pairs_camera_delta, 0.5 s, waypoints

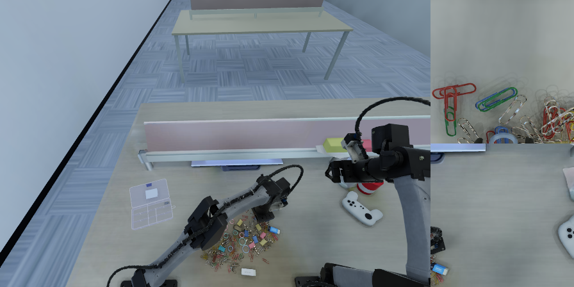R 418 99 622, 0 24 97, 100 -2 0, 93. L 187 316 819, 2 68 74, 30 70 -65, 30. Camera 839, -2 -68 -73

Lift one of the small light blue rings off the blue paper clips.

R: position x=+0 y=+0 z=+0 | L: position x=-1 y=+3 z=+4 rotation rx=-0.2 ry=-0.8 rz=+0.0 grip=-1
